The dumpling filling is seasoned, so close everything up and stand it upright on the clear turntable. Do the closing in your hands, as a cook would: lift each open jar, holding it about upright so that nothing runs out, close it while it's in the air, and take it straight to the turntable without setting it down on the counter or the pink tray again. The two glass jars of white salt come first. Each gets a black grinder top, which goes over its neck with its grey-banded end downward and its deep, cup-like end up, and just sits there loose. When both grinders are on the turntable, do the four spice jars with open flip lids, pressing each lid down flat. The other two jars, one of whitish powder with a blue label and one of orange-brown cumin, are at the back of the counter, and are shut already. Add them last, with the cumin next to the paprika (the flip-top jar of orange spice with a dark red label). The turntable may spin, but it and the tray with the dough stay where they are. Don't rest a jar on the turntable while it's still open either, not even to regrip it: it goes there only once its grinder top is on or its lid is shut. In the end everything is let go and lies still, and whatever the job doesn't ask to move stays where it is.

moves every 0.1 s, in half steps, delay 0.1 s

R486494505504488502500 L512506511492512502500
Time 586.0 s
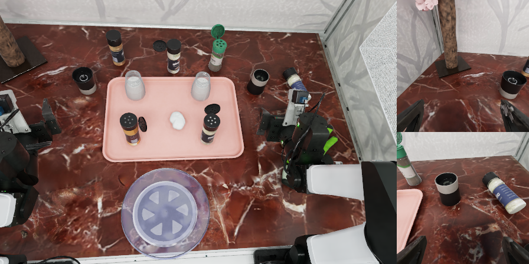C563 R569667350499543590600502500093 L410651337471515594596503529093

R469488511510474504500 L525512521486524503500
R453478518516460505500 L537518532476536505500
R445474523520450505500 L538514540474544507500
R441472523522444505494 L538514542470550507494
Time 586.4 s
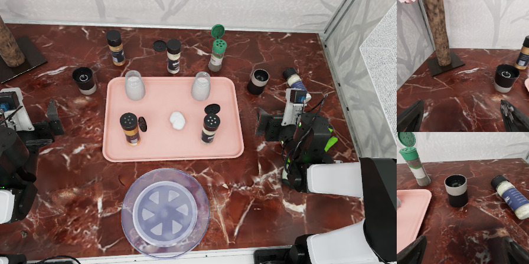C563 R566667350489541591599505510093 L413653339480521596598506519093

R439466523526442505494 L538520538466552506494
R439466519528438505493 L538526534462554506493
R439470515528438505500 L539528530460556506500
R439472513526438505495 L537526524462556504494
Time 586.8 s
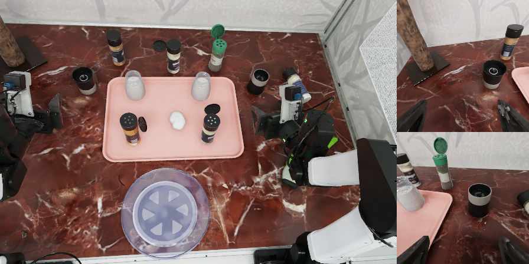C563 R559665353465533588593507535085 L416653347500533594599510496085

R440474509526438507500 L537530520460556504500
R442476505526438507500 L537534514460556502500
R446480501526438507500 L537532512460556502500
R446484499524440507500 L536530510462556500500
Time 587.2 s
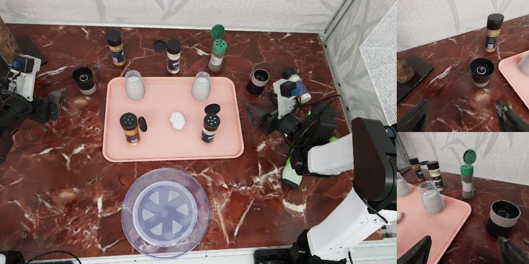C563 R552663356441522578580506559081 L420654353521547586595510471080

R446486497524440505500 L534528506464556500500
R446490499524442505500 L534526510468554500500
R446494503522446507500 L533524514470552501500
R447506510516458507500 L533532518478542499500
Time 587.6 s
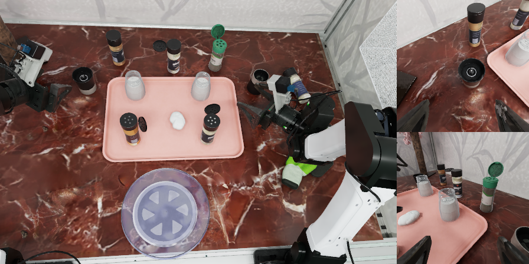C563 R545661359422512561562501579081 L423656359539558571585507448080

R453512512510470504500 L531538513484530499500
R455514510504478504500 L530540507488520497500
R461514510502484502500 L526532507490516498500
R471514511500490502500 L525518515496512498500
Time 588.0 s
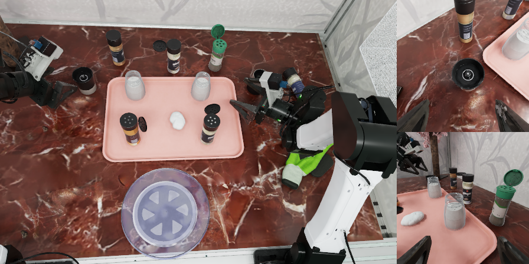C563 R539662362414507550550497586081 L425661362546564562578504438080

R478516507498494502500 L521508513498510498500
R480518503496496502500 L518508509498508496500
R482520503494496502500 L514510509498506496500
R482522505494498502500 L514512509498504496500
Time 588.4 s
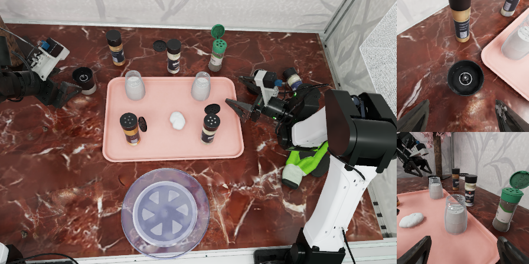C563 R536663363412506548548496588081 L427664364547565559577503436080

R482524507492500502500 L516514509
R482524507492500500500 L516512511
R486520507494500500500 L512508509
R492516506 L508506504
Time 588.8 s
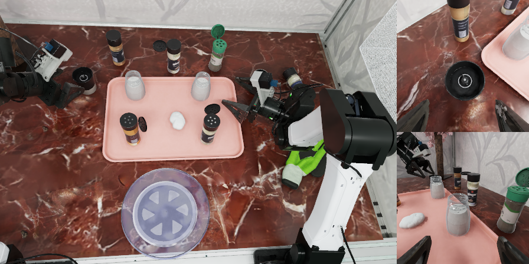C563 R534664363412506546546497589081 L428666365548565559576503435080

R496518504494502500500 L508502504
R496518502492502500500 L508502502
R496518502492500500500 L508502502
R496518502494500500500 L508502500
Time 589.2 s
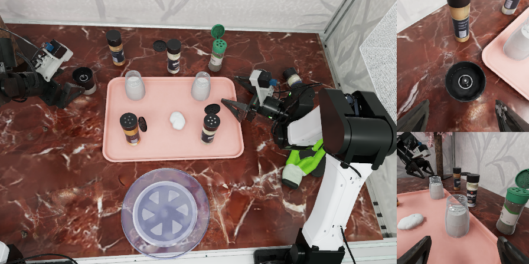C563 R534664363412506547547496588081 L428666365548565559576504435080

R496518502494500500500 L508502500
R496514500 L506500500
R498504502 L504498500
hold
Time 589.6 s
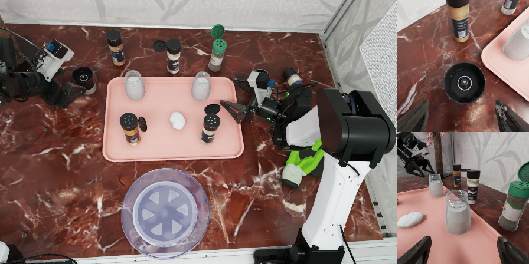C563 R533666363412507547547499588081 L429666366549564559576503435080

hold
hold
hold
hold
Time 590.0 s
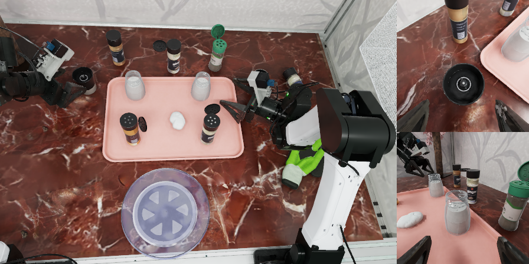C563 R533666364412507547547499588081 L429666365550564558575502434080

hold
hold
R472502509496494502500 L511512519502498500500
R445504517492490502500 L522524535504498502500
R441506517492490502500 L524524539
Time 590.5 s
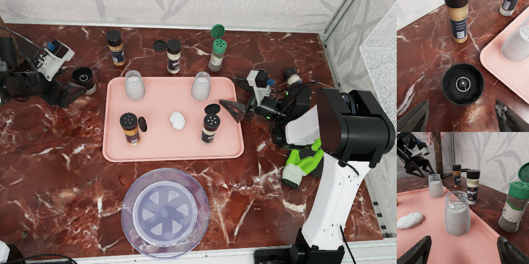C563 R531666365411507546546499589081 L430667366550564558575501434080

R443514513490490502500 L520522535504496504500
R455518512490492500500 L509512530506494504500
R461518516492492500500 L503508528506494504500
R463514512494492500500 L503510524506496504500
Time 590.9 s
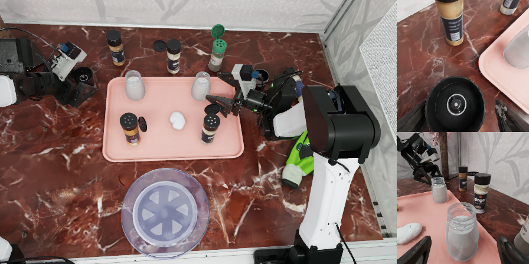C563 R522666367408507539539500592081 L435672369551565557575499433080

R474512507494494500500 L501508520504496504500
R480512503496496500500 L497504516504496504500
R484510503 L495498512504496504500
R482510505498496500500 L494496510506496504500
